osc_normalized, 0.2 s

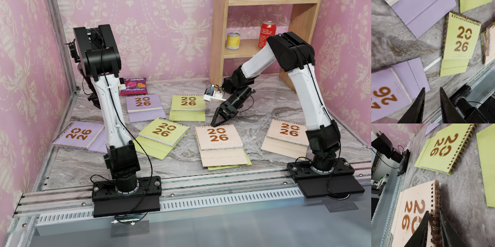R 278 -21 35, -40 74 -54, 79 -2 -61, 22. L 298 352 108, -11 -36 -93, -49 -79 37, 28. Camera -635 224 657, 83 -12 -55, -14 -99 0

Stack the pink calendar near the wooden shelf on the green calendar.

[0.001, 0.001, 0.006, 0.003, 0.000, 0.008, 0.39, 0.000, 0.000, 0.000, 0.000, 0.000, 0.000, 0.39]
